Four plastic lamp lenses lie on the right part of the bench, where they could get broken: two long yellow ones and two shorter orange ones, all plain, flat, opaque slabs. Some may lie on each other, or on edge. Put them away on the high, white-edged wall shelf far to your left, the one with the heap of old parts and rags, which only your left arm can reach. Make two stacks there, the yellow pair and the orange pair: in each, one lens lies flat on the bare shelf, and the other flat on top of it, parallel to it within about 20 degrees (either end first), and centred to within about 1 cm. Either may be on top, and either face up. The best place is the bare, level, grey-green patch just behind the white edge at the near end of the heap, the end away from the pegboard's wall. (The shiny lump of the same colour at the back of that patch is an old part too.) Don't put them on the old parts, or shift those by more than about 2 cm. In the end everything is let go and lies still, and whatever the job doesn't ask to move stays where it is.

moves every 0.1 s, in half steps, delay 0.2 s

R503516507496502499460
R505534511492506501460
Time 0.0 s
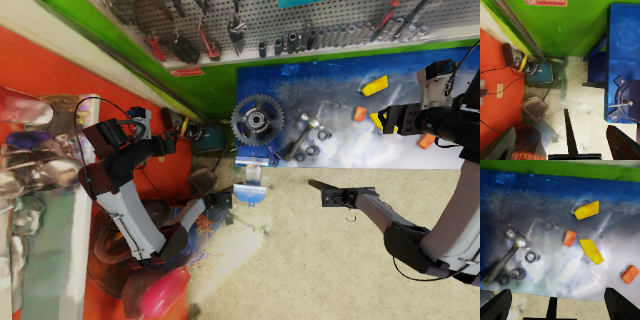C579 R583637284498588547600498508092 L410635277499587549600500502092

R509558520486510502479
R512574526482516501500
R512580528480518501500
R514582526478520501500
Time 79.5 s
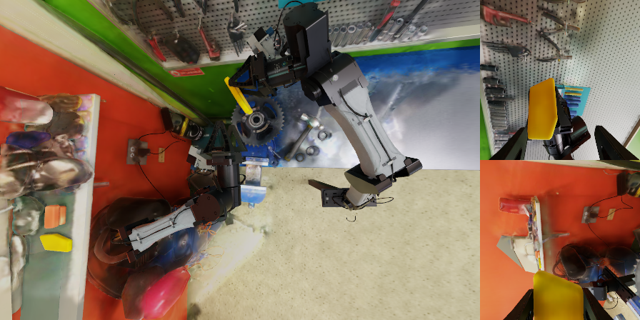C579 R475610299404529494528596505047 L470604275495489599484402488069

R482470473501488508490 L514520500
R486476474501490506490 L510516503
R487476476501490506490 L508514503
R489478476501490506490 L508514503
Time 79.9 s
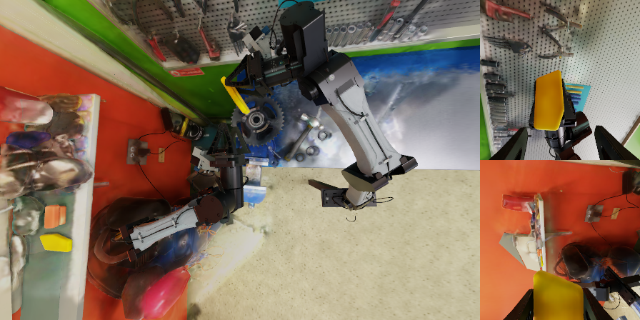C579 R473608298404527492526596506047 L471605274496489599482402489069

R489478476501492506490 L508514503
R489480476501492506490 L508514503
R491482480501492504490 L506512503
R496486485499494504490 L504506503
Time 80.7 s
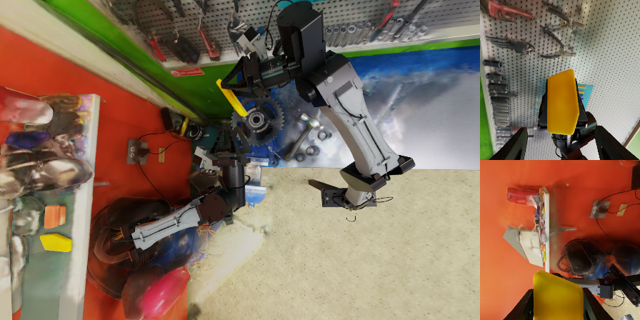C579 R472605295404524488523597508047 L472607274496490599484402489069

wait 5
R502504502
R502504502
hold
hold
hold
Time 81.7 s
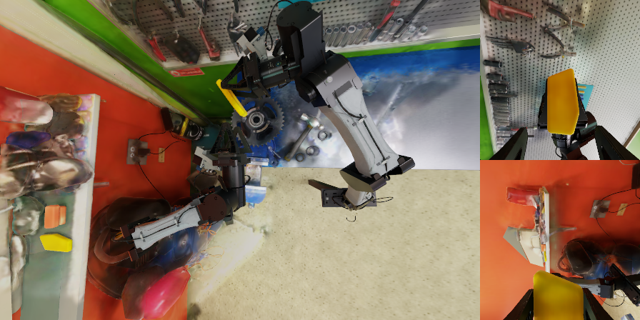C579 R472605295404524488523597507047 L472607274496490599484402489069

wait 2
L499498524
L496494542498502500500
L497490552
L500476544499506490500
L502466531502508486500
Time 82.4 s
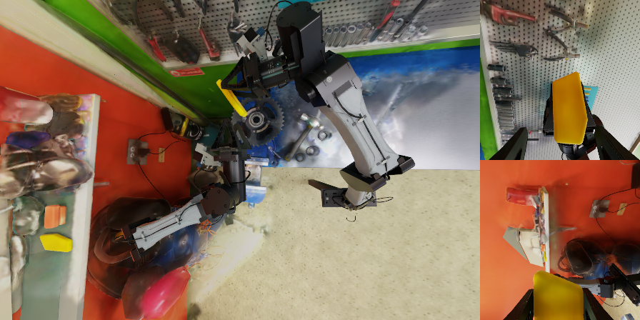C579 R472606295404524488523597507046 L472609278495492600488401491069

L503468525504506488500
L501472524503504490500
L499474524503504492500
L499472520503504492500
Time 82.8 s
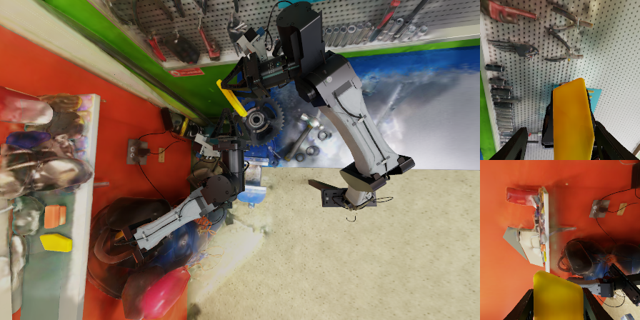C579 R472606295404524488523597507046 L472609284497493600486401493069

L499472518503502492500
L499472520503502492500
L497474520503502494500
L496474514503502494500
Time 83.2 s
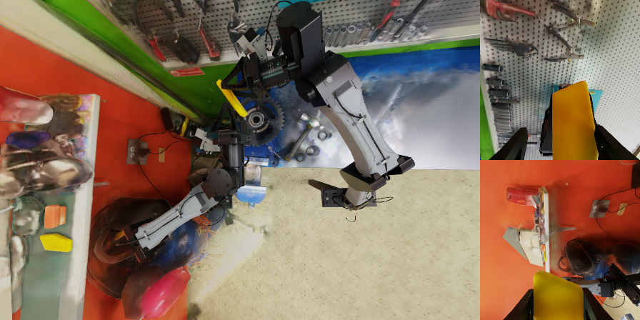C579 R472606295404524488523597507046 L472609287497493600485401493069

L499476508503502494500
L497476504503502494500
L497478504
L497476504
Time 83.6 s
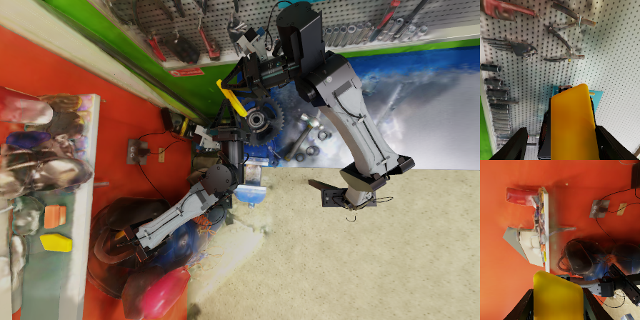C579 R472606295404524488523597507046 L472608289497493600485401493069

L495478503
L496480501
L498488502
L498492500
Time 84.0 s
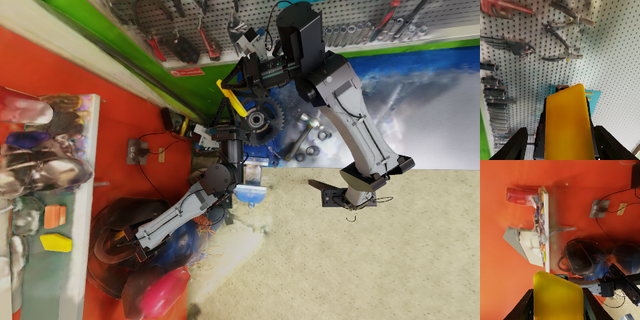C579 R472606295404524488523597507046 L472607289498492600483402492069

hold
hold
hold
L498500500500500500462
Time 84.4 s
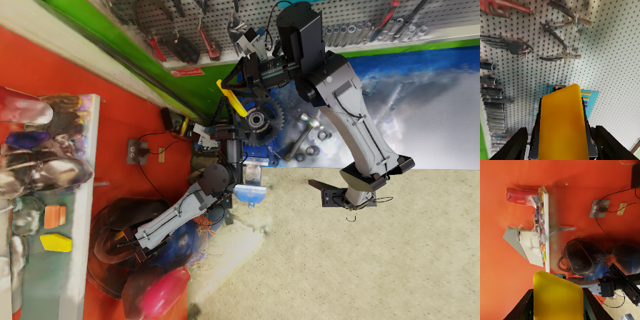C579 R472606295404524488523597507046 L472606289498492600482402492069

L498500500500500500462
L498500500500500500482
L500500500500500500486
L498500500500500500486
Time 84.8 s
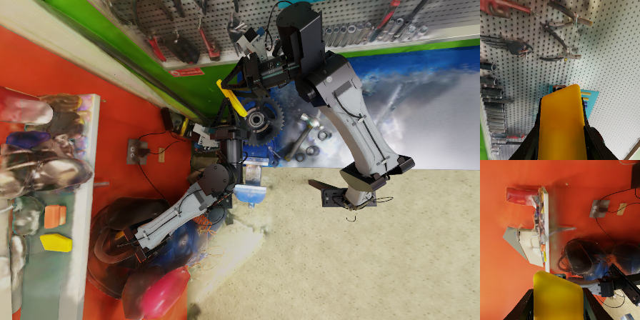C579 R472606295404524488523597507046 L472606289498492600482402492045

L500500500500500500486
R500498498500500500519
R500498498500500500519
R500498500500500500513
hold
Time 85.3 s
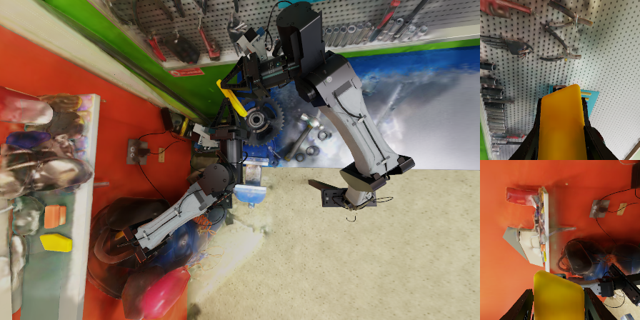C579 R472606295404524488523597507057 L472606289498492600482402492045

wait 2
R506496501 L482498497500498502490
R514496502 L464496495499496504490
R520492501 L437490491499494510490
R526490500 L419486487498492512490
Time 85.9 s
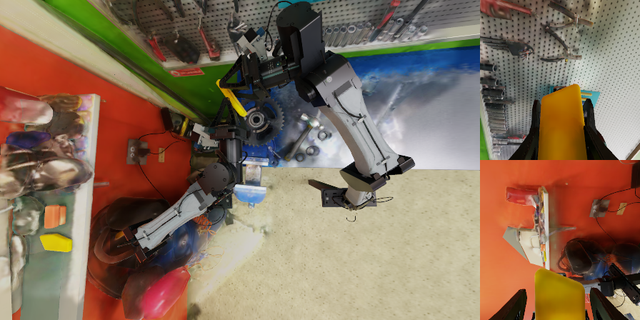C579 R472606295404524487523597507063 L471606290497493600483402492045

R534488503 L413490486498490516490
R538484503 L419496487495490522490
R540482500 L423502487492490527490
R539484497 L425498489492490529490
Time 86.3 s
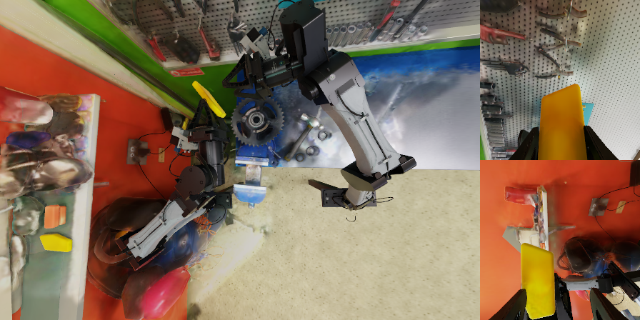C579 R474606296404524487524597506063 L457601288491493599487401492045

R536486499 L426490483492488527490
R536488501 L424482479492488527490
R536488501 L425472475494488525490
R538482499 L422466469494488525490
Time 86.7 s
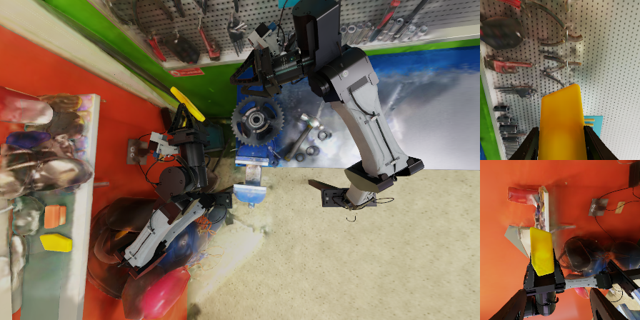C579 R479605296404524487524597506063 L443601285484498599502400498045

R539478497506500503500 L424468465492488525490
R537474495508500503500 L426472463492488525490
R533470495509500505500 L429474462490486527490
R529468494509500505500 L429476462488486529490
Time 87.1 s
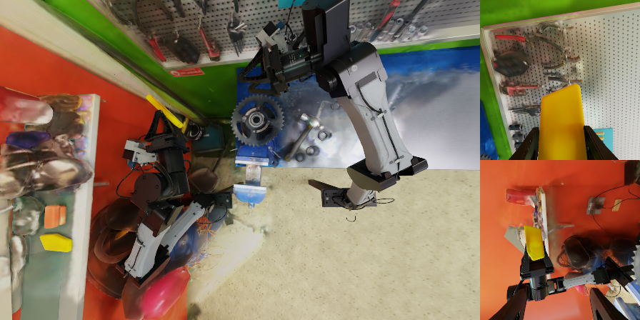C579 R483606297404525486525597504063 L429597280476501597514401505045

R525472493508500503500 L431476462488486529490
R519476493506500503500 L430474464486486530490
R514480498507500505500 L432474466481484532490
R510490499 L433474472477484533490
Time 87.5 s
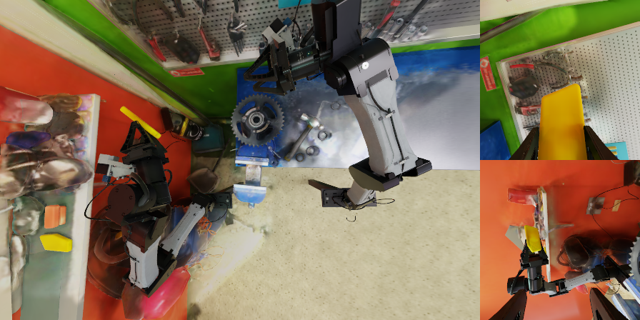C579 R487604297404525487524597505063 L415593273465504594525404514045

R510492499 L433472476475482535490
R510494499 L432478480469482534490
R510494499 L434482483465482533490
R508494499 L435482477463484531490
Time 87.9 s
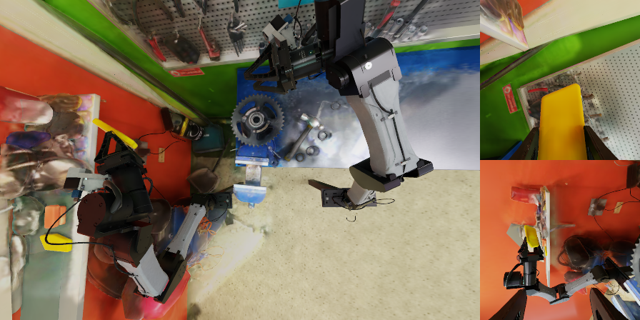C579 R487603297404524487523597508063 L402588266452509587536411529045

R504496499 L437482473463484531490
L440482465462486527490
L441484461460486525490
L441486457460486523490
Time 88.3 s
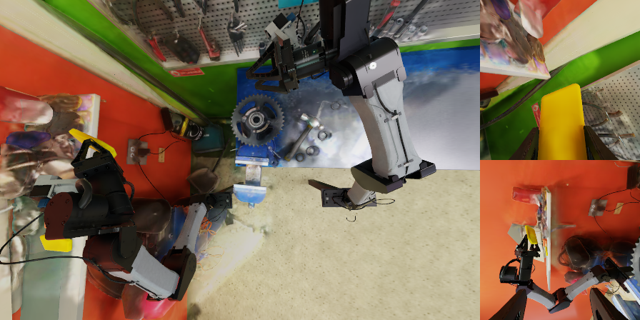C579 R488601297404523487523597508063 L390585260438518576541424551045

L444490456459486520490
L446496454457486516490
L444498454458486514490
L442504453460488513490
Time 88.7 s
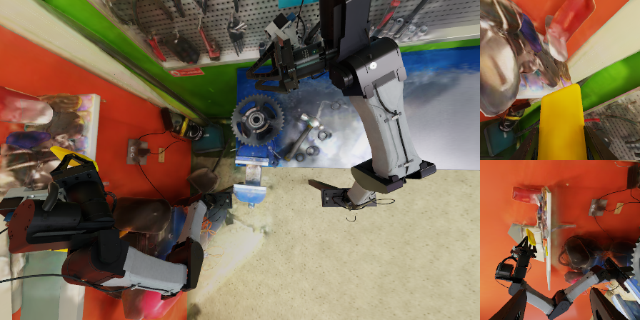C579 R488601297404523487522597508063 L380583250427527562538440571045

L442506453460488513490
L444510452460492509490
L444512450463492507490
L446512452465492505490
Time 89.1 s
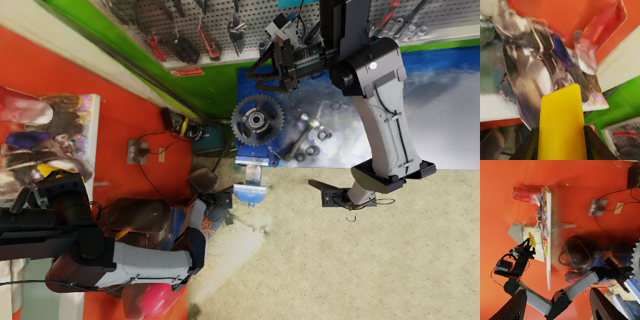C579 R488601297404523487522597508063 L371583242419533548531455584045

L451514449465494503490
L452512443467494501490
L452512441468494499490
L454514441470496498490
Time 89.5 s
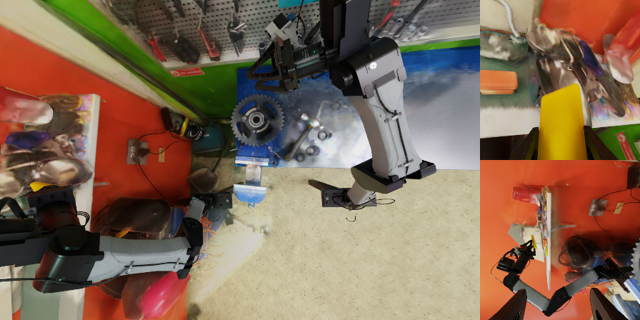C579 R488601297404523487522597508063 L359585230414540530520472594045

L458514438472496498490
L463514434472496498490
L461518436475498494490
L458520438477498491490
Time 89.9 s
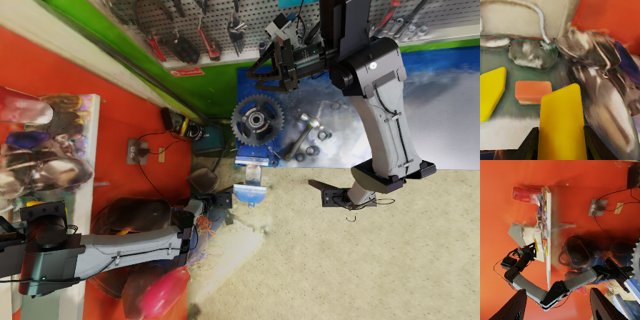C579 R488601297404523487522597508063 L351588218413546517511484598045

L459522444481500491490
L469518463485502494490
L476516472489504494490
L477514477493502495490
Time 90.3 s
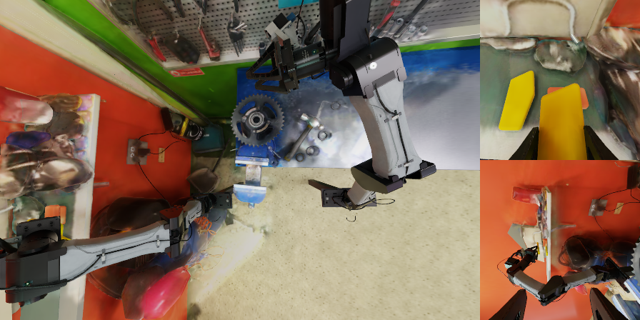C579 R488601297404523487522597508063 L345591207414551508505493600045

L475516474493502493490
L477516479495502493490
L480514483495502495490
L486510488494502497490
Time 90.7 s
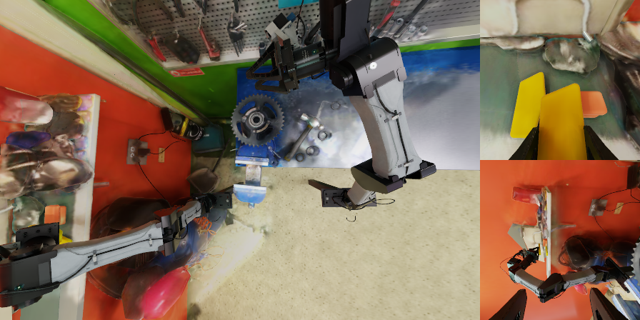C579 R488601297404523487522597508064 L341594202416554505503496600045

L488508488494502497490
L486510488
L484512486497502495490
L486512488
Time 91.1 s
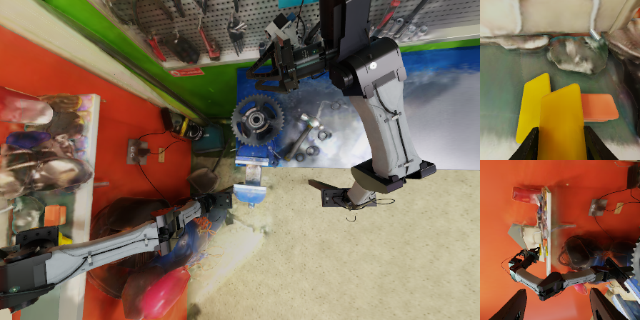C579 R488601297404523487522597508064 L339595199417556504503497600045

L487508494
L492506499
L496504499
L496504499
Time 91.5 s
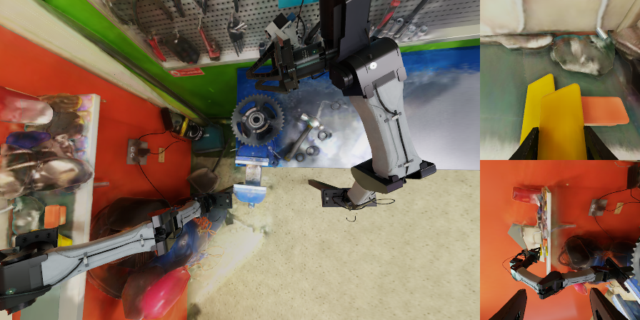C579 R488601297404523487522597508063 L337596198418557504503498600045

L496504499
L496504499
L496504499
L498504500
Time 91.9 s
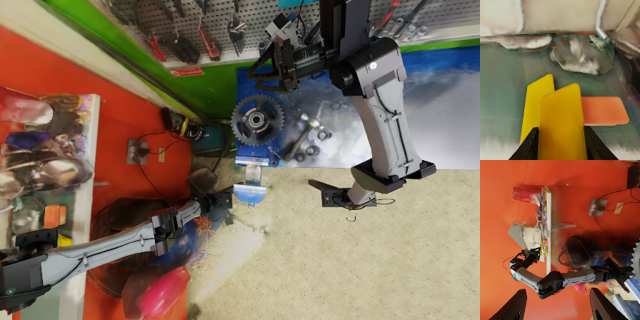C579 R488601297404523487522597508064 L337596198418557504504498600045

L498504500
L498504500
L498504500
L498504500
L498504500
L498504500
L498504500
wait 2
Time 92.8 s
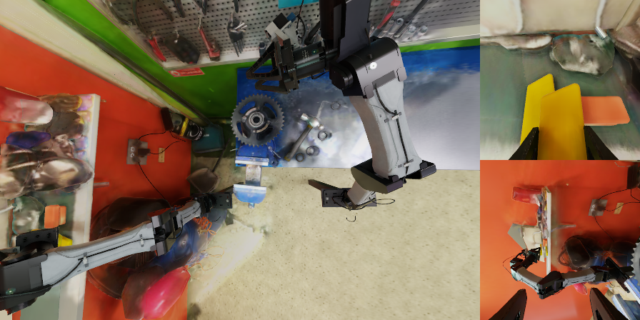C579 R488601297404523487522597508064 L337596198418557504504499600045

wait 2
L480506483
L466512471
L458520466
L465520473
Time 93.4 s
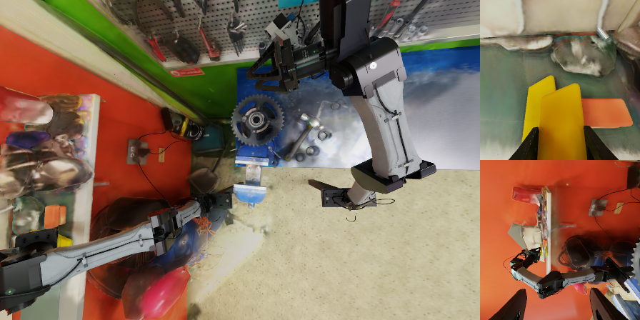C579 R488601297404523487522597508064 L336596197418557504504499600045

L475512480
L484512488
L491512495
L496516497
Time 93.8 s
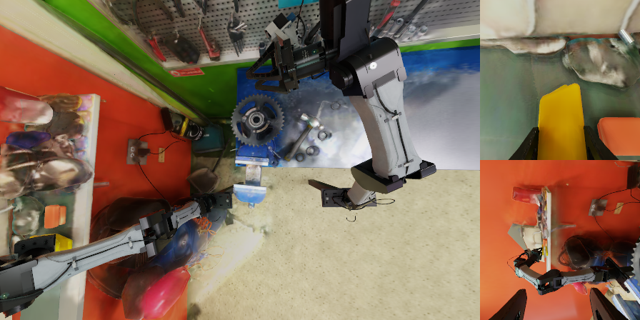C579 R488601297404523487522597508064 L329600191418558503503498600045

L504510499
L510496501
L516498502
L514504502
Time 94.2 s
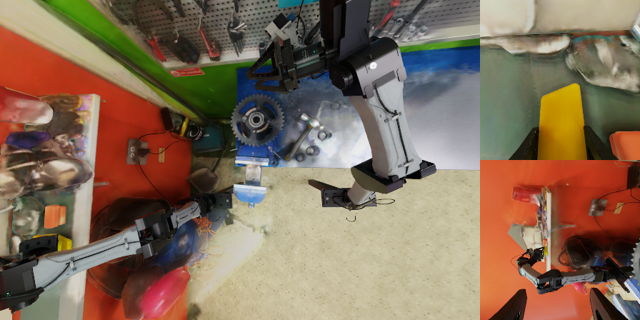C579 R488601297404523487522597508064 L326604190419558504504498600045

L514506502
L514504502
L514504502
L512504502
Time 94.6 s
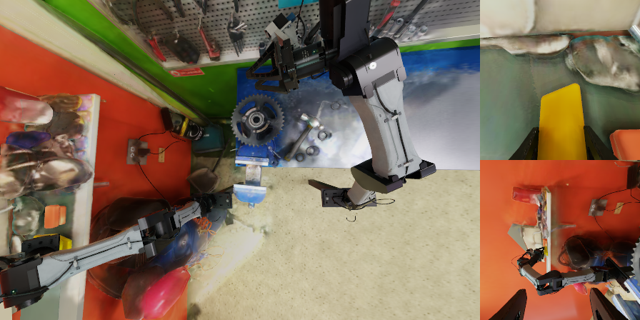C579 R488602297404523487523597508064 L326604190418556504504498600045

L512504502
L512504502
L510504501
L508502501
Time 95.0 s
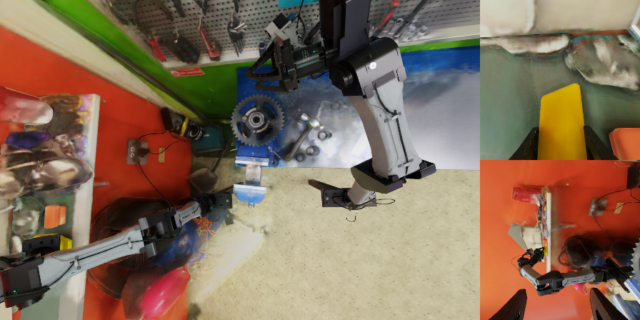C579 R488602297404523487523597508064 L327604190417556504504498600045

L506502501
L504502501
hold
hold
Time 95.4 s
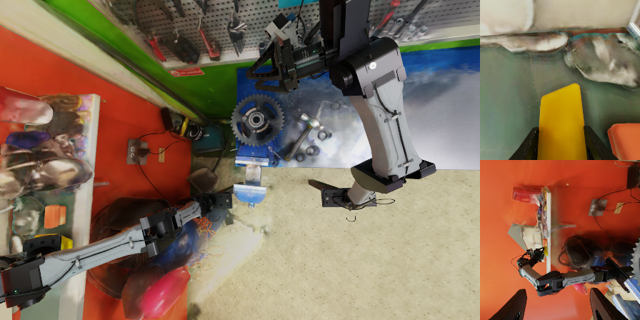C579 R488602297404523487523597508064 L327604190418556504504498600045

hold
L500502500500498498514
L500502500500498498512
L498500498500498500508
L492492497
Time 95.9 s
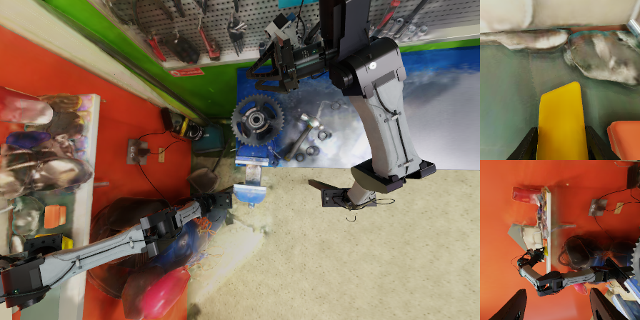C579 R488602297404523487523597508064 L328605190419558505504498600052

L494492497
L494492497
L506478501
L518464503
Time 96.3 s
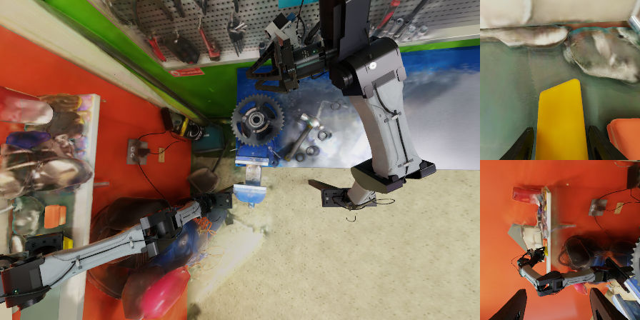C579 R488602297404523487523597508064 L328605190419558505504498600056

L542438516499500508500
L559420527498500514500
L562426535498502516500
L555438536499502518500
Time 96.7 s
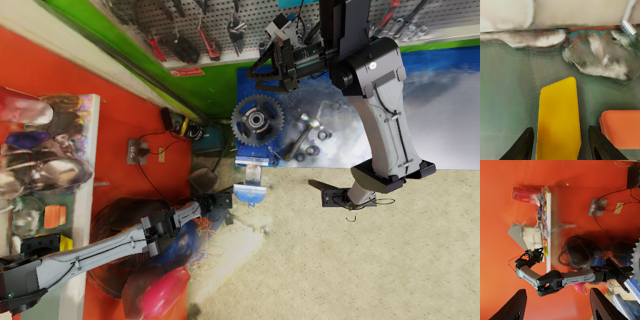C579 R488602297404523487523597508064 L332601191419558504504498600056

L549452537500502514500
L544462534500500512500
L535472527501500508500
L529476522501500508500
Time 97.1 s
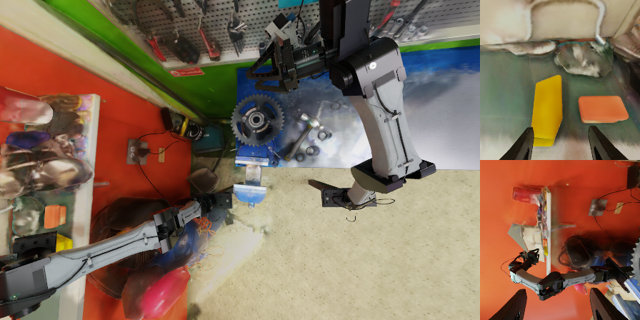C579 R488602297404523487523597508064 L340592196415552504505499600056

L526480518501500506500
L524484518
L524484518
L524484518501500506500
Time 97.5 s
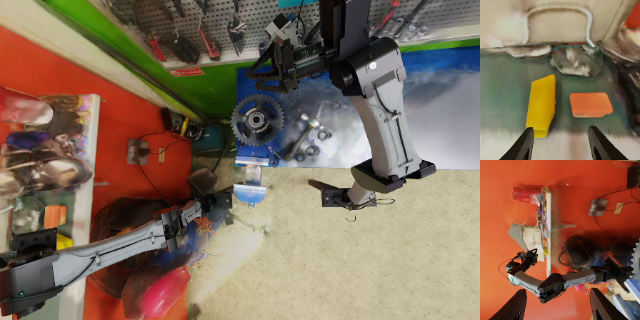C579 R488602297404523487523597508064 L343590198413550504505499600056

L524478518501500508500
L520482513501500506500
L515488510
L507492507
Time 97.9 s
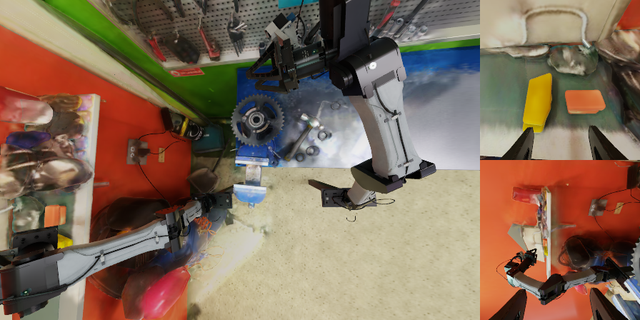C579 R488602297404523487523597508064 L346588200413548504505499600056

L507492507
L507492507
L507492507
L505494505
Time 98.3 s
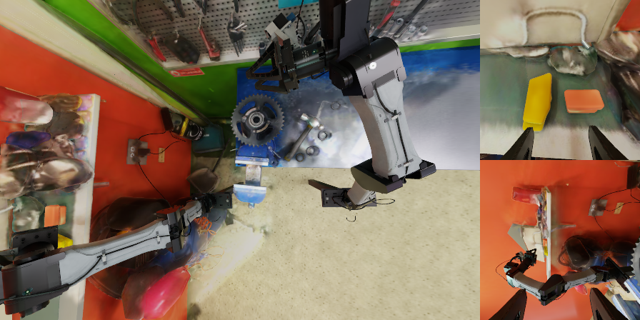C579 R488602297404523487523597508064 L346588201412548504504499600056

L504496503
L504498503
L502498502
hold
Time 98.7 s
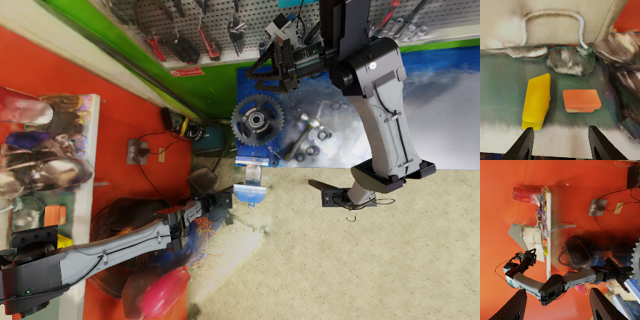C579 R488602297404523487523597508064 L347587201412547505504499600056

hold
hold
hold
hold
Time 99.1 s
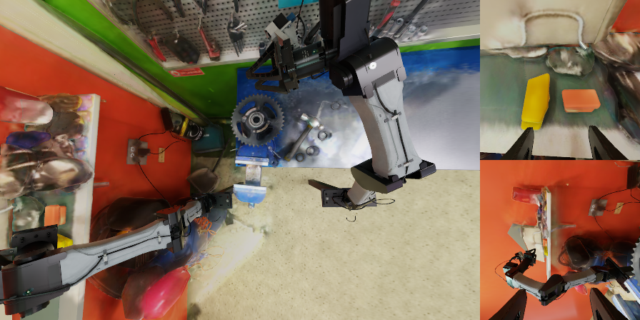C579 R488602297404523487523597508064 L347587202412547505505499600056

hold
hold
hold
hold
